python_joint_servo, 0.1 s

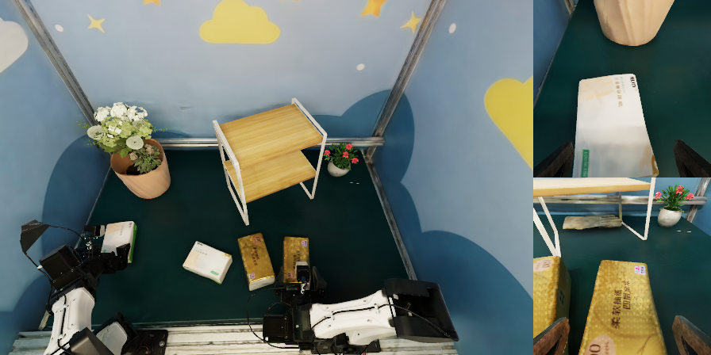R joints 89 70 22 -47 72 93, 165 -177 101, 95 -5 -29, -5 -100 3, 91. L joints 41 54 19 -7 32 25, 255 405 87, 82 0 -57, 0 -100 1, 92. Camera -96 -52 893, 62 -4 -79, -3 -100 3
right.servo_j([1.555, 1.220, 0.389, -0.812, 1.263, 1.631])
right.gripper.move(0.091)
left.servo_j([0.722, 0.935, 0.333, -0.114, 0.557, 0.431])
left.gripper.move(0.092)

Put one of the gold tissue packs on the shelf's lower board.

right.servo_j([1.562, 1.288, 0.352, -0.695, 1.260, 1.686])
